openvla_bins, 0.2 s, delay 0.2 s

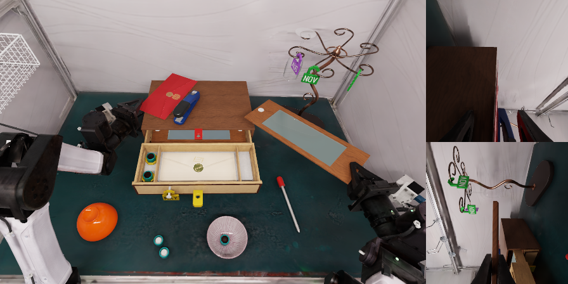R 346 64 557, -9 -75 66, 2 66 75, 6. L -239 -115 753, 40 -70 60, 5 -63 -77, 48. Camera 688, 3 -61 -79

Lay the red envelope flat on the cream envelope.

128 128 128 128 128 128 0 128 128 128 127 128 128 67
